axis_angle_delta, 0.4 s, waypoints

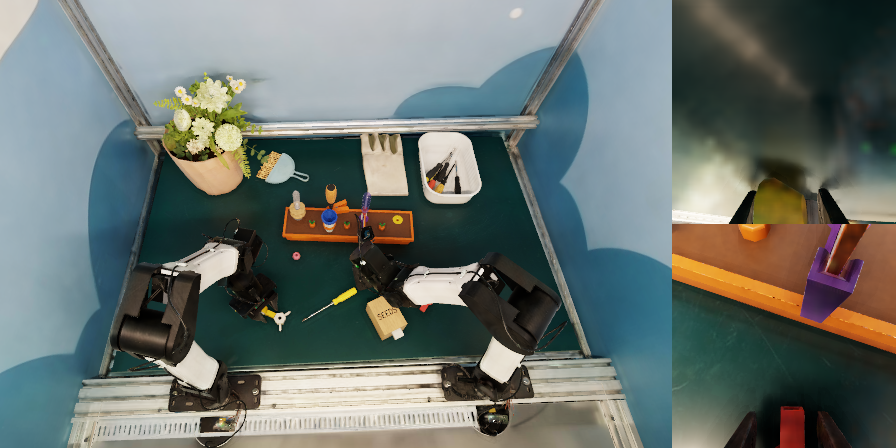R 306 -57 19, 62 16 -77, 26 -97 0, 39. L 181 200 16, -27 -30 -91, 74 -68 0, 35. Camera -88 44 935, 49 -2 -87, -3 -100 1

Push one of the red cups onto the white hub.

right position: -0.3 -0.2 -0.3; rotation: -0.45 0.88 0.17 1.0; gripper: 4.0
left rotation: -0.55 -0.83 0.13 1.0; gripper: 3.6
